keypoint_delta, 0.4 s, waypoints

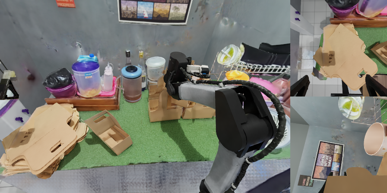R 222 304 604, 59 -4 81, 13 99 -4, 20. L -449 305 322, -6 87 48, 100 2 9, 93. Camera 629, 3 67 74, 100 -4 0

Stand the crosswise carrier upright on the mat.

R493354474500502500499493501 L500500500
